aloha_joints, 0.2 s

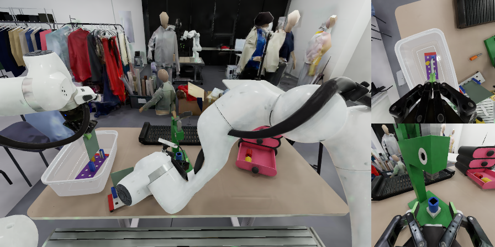R joints 28 40 42 -108 -95 84 141, 479 17 64, 84 -46 -30, -48 -88 1, 84. L joints 29 -28 -29 -144 -19 133 19, 468 398 184, 25 -1 -97, -9 -100 -1, 2. Camera -118 11 589, 86 -3 -50, -2 -100 2
[0.514, -0.494, -0.511, -2.519, -0.336, 2.315, 0.334, 0.03, 0.487, 0.691, 0.734, -1.886, -1.651, 1.459, 2.465, 1.00]

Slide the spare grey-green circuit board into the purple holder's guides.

[0.507, -0.492, -0.505, -2.528, -0.344, 2.330, 0.340, 0.00, 0.488, 0.689, 0.731, -1.887, -1.649, 1.463, 2.464, 1.00]
